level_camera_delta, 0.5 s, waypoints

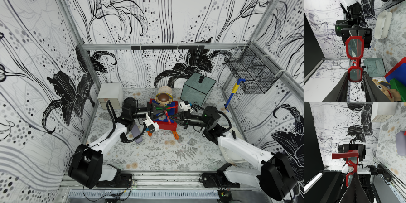R 96 586 374, -99 -1 17, -1 100 0, 0. L 56 579 409, 99 2 11, -2 100 0, 29. Camera 901, -1 77 63, 100 1 0

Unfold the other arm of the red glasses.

R522504494498558500500 L467502484498442500486
